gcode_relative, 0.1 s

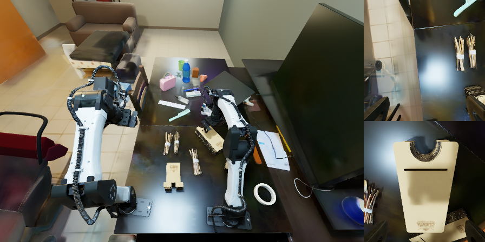R 420 -148 131, 0 0 -100, 62 -78 0, 93. L 273 274 297, 44 -1 -90, 0 -100 2, 94. Camera -111 -1 798, 64 4 -77, 10 -99 3

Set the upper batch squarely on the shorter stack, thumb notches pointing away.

T1 G91 G1 X-0.2 Y0.2 Z-0.7 A0.0 B0.0 C0.0 S94.0
